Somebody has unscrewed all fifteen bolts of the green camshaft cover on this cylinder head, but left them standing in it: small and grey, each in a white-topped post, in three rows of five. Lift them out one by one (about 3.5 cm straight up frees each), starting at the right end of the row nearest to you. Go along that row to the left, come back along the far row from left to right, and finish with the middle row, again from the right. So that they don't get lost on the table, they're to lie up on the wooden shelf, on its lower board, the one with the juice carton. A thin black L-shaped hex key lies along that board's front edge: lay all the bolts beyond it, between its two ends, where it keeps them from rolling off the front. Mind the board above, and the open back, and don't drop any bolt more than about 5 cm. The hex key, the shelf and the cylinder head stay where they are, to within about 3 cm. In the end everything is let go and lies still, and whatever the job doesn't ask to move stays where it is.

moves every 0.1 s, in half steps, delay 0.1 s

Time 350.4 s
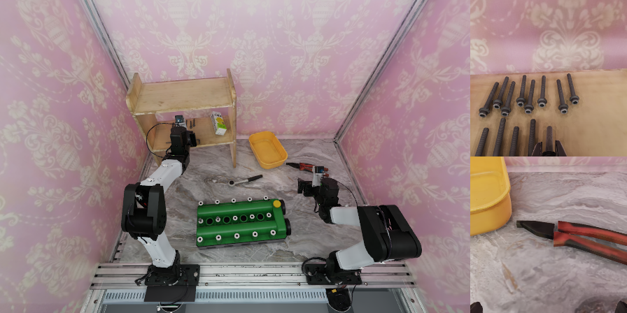C551 R588701378497545589600502503096 L441658417487527595599500514010

hold
hold
L500490500500500500521
L500480500500500500521
L502478477500498500517
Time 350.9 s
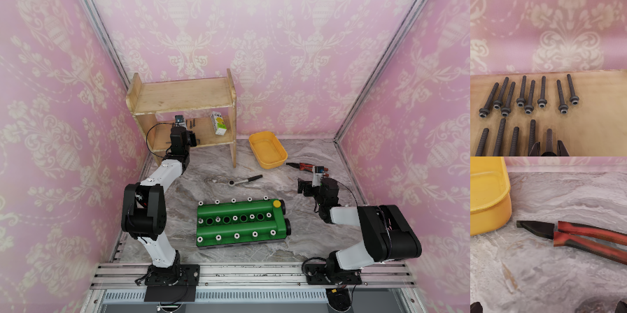C551 R588701378497545589600502503096 L441657417487526596599500514021

L505484455
L509494422494496500500
L508496397494496500500
L533520365480510497500
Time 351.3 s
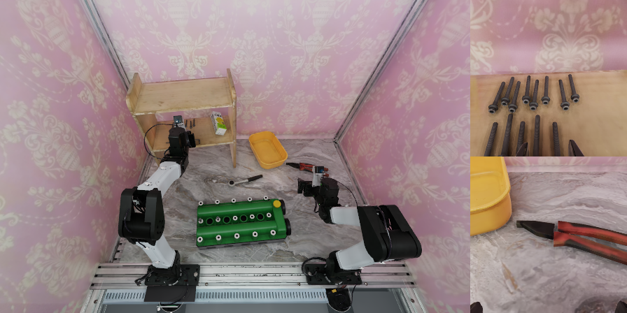C551 R588701378497545589600502503096 L441655412486526596599500515029

L558550345466524498500
L574572324449538498500
L582584309436546500500
L583578305429554504500
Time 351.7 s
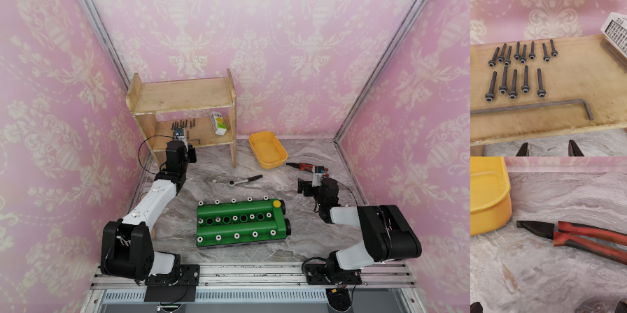C551 R588701378497545589600502503096 L448656390496536593600501504029

L585576301425558508500
L582582304422560514500
L578582305421560518500
L568586315427554524500
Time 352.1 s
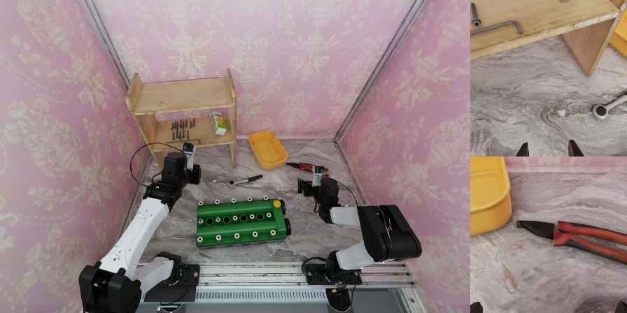C551 R588701378497545589600502503096 L460661364518560578597501477029

L557590321430546529500
L556598337440542531500
L554596355451540530500
L551598387466536523500
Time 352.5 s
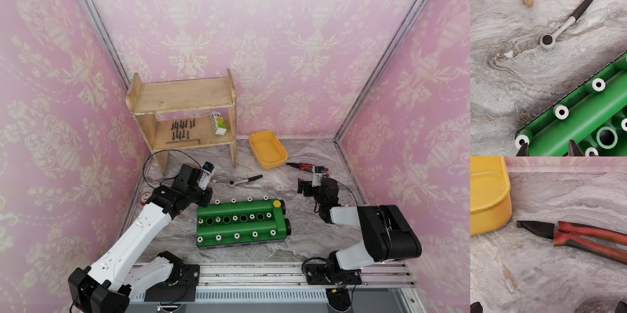C551 R588701378497545589600502503096 L475671341529581551586500449029

L545610413475534520500
L522616446482520516500
L509606473492510509500
L497584486494502506500
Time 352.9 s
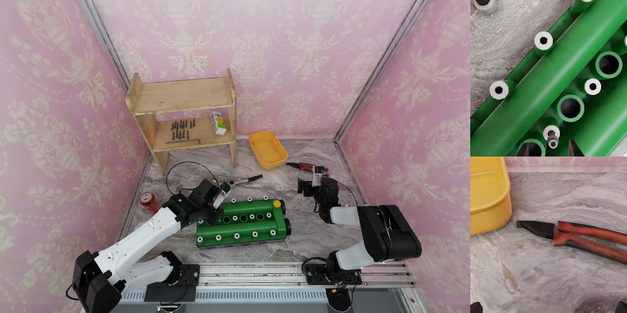C551 R588701378497545589600502503096 L483687329530589535575500434029

L494566486493500504500
L497540489
L496526487
L491518486
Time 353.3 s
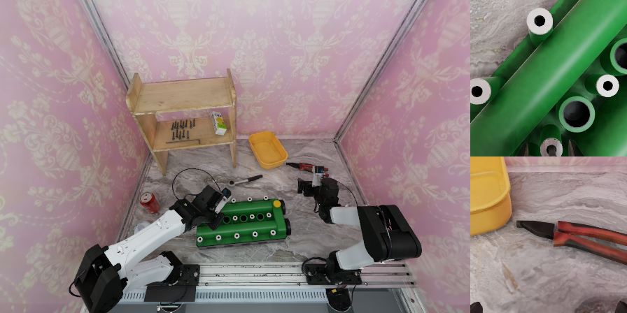C551 R588701378497545589600502503096 L483695329529590533575500434029

L490518485496500504500
L487520482494500506500
L487520482494500506500
L490516482493500504500
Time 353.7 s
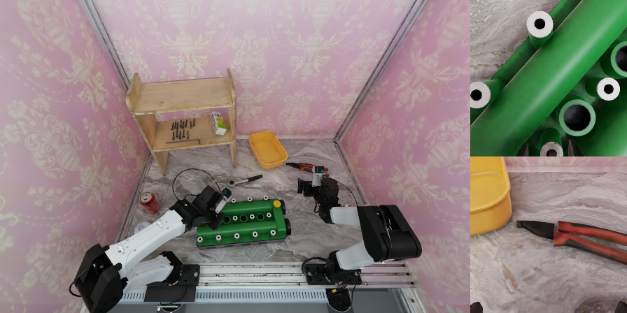C551 R588701378497545589600502503096 L483696329529590533575500434030

L494508486
L494502489
L494502492
L497502494
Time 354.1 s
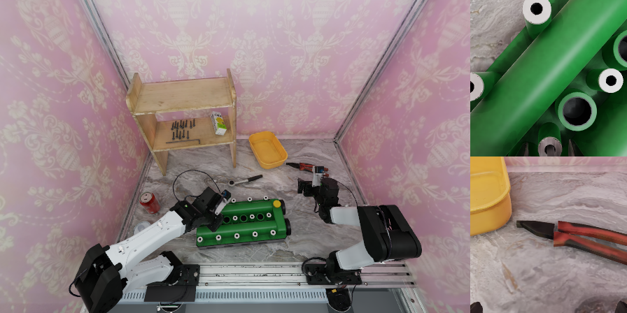C551 R588701378497545589600502503096 L482697328528590532575500434030

L497502497
hold
hold
hold
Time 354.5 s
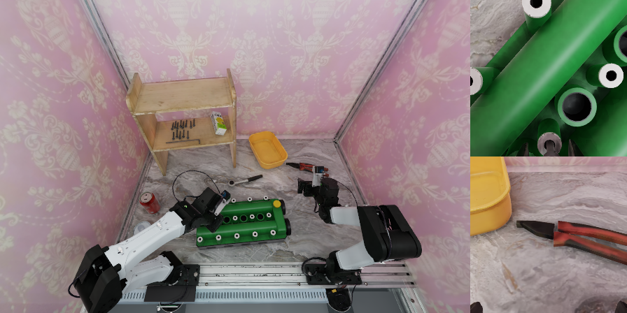C551 R588701378497545589600502503096 L482697327528591531575500434030

hold
L501500501500500500470
L501500501500500500470
L501500501500500500489
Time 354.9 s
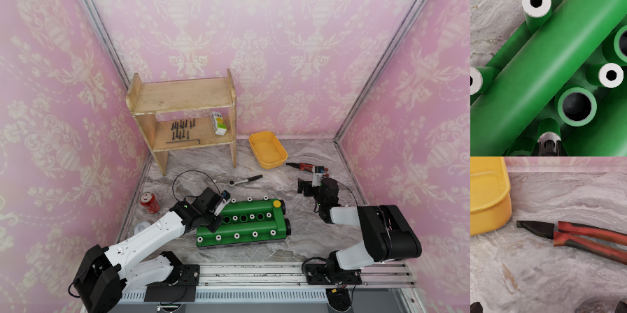C551 R588701378497545589600502503096 L482697327528591531575500434010

L501500501500500500492
L501500501500500500492
L501500501500500500492
L494478494497500503492
L489456489494500506492
L486428492497496506492
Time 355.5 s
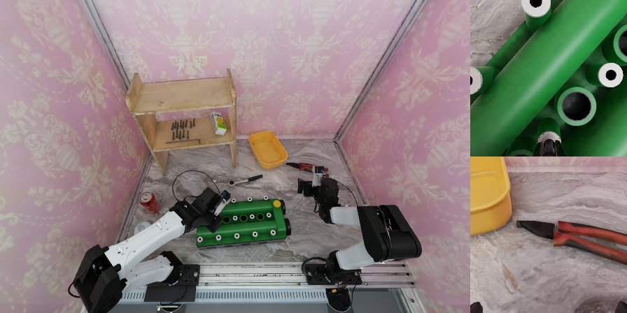C551 R588701378497545589600502503096 L482696327528591531575500434009

L483414495499492504492
L482396516511482494492
L481378540525472485492
L467364580543458472492
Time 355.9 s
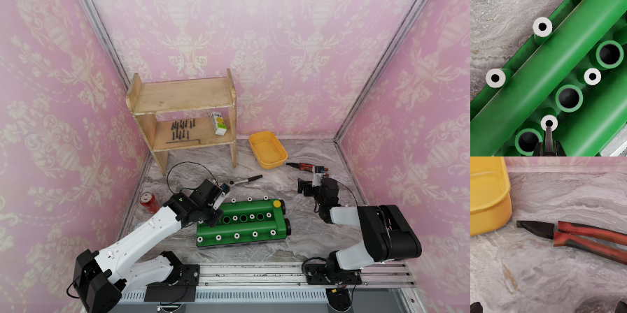C551 R588701378497545589600502503096 L482683328528590533577500437009

L454360614557446467492
L437368637569438464492
L434368648579434465492
L429370654586434469492
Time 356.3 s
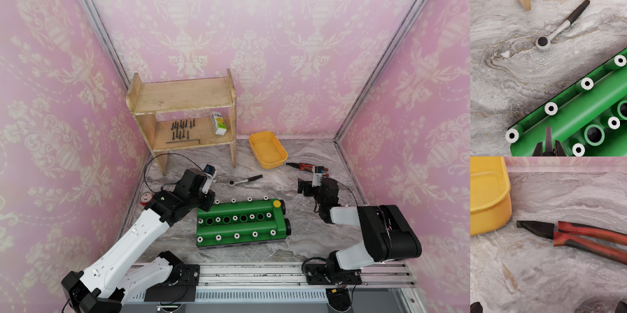C551 R588701378497545589600502503096 L474666342527574561591500459009

L423378651587432473492
L416384650590432479492
L413380650593434484492
L423394657585446490492
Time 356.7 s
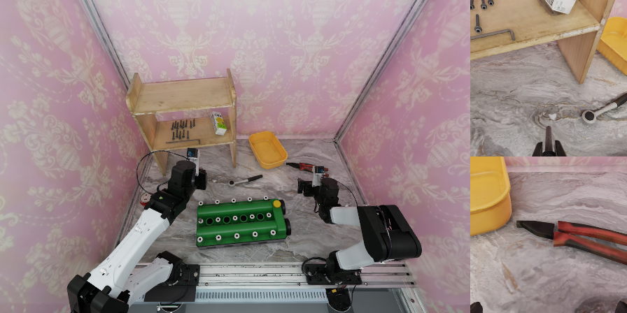C551 R588701378497545589600502503096 L463655363509546589599500490009

L436402661575460495492
L449432659551478499492
L458454655531490500492
L467454649523496500492
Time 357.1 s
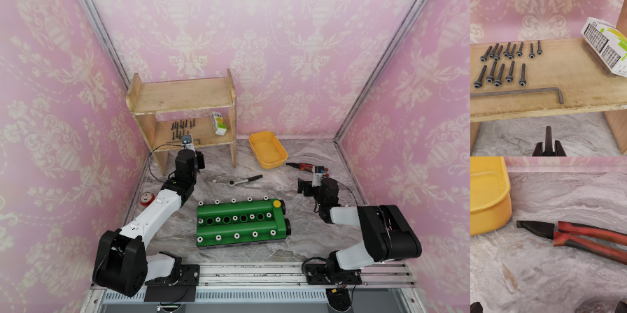C551 R588701378497545589600502503096 L452656391489527596599500511009

L477462645518500498492
L482478628510502501492
L481496615501502501492
L476498585500500503492
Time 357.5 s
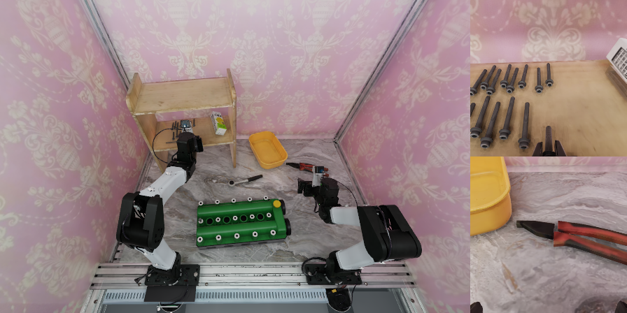C551 R588701378497545589600502503096 L449657411488526596599499513009

L473500560499498504492
L481498531
L488490519
L492484511504500504492
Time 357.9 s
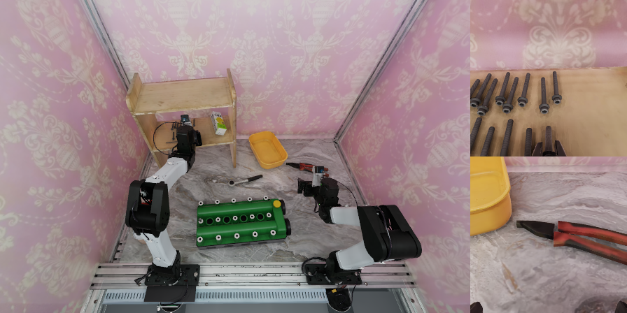C551 R588701378497545589600502503096 L446660419486529595599499514009

L493484510504500504492
L492484511504500504492
L492484511504500504492
L493486510506500503492
L494490506
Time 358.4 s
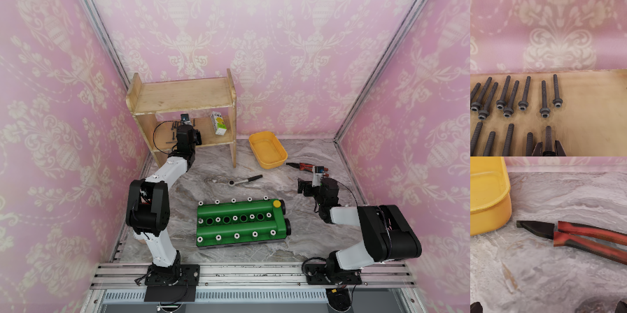C551 R588701378497545589600502503096 L446659420486528595599500514009

L499494504
L500492503
L500492503
L501492501
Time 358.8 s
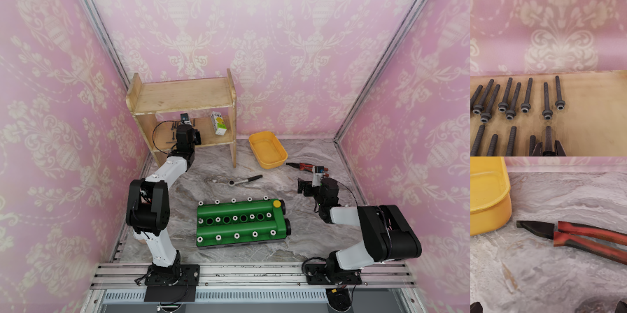C551 R588701378497545589600502503096 L445659420486528595599501514009

L500494500
hold
hold
hold
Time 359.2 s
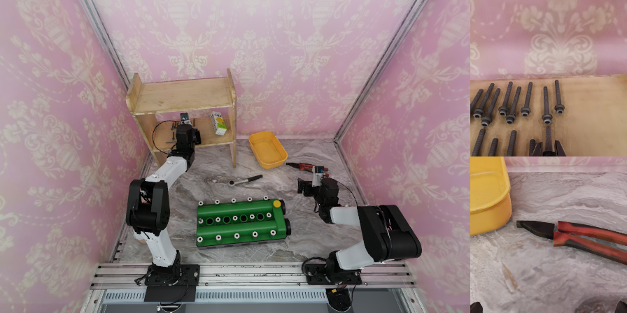C551 R588701378497545589600502503096 L446658421486526596599500514009

hold
hold
L499492499500500500522
L500480500500500500522
L501478479500498500517
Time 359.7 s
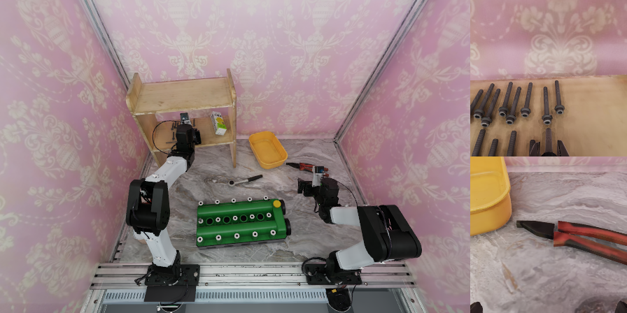C551 R588701378497545589600502503096 L446658421486526596599500514021

L502476458
L506482425500496500500
L507480401
L522504368487504499500
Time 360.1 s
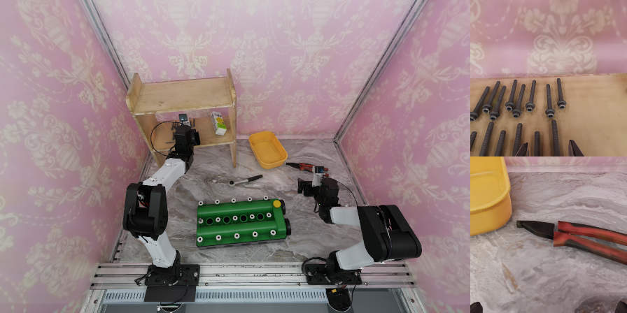C551 R588701378497545589600502503096 L445656415486526596599500515030

L540530349476514496500
L547562322453524496500
L548584307438532498500
L545580298429540501500
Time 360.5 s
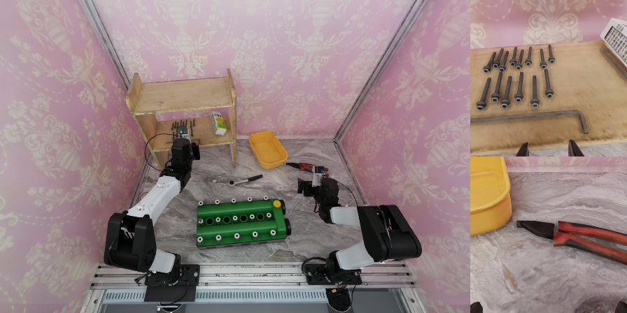C551 R588701378497545589600502503096 L449656393492534594600501508030

L546576291422544503500
L543580289419546505500
L541588286415548510500
L532596289418546515500
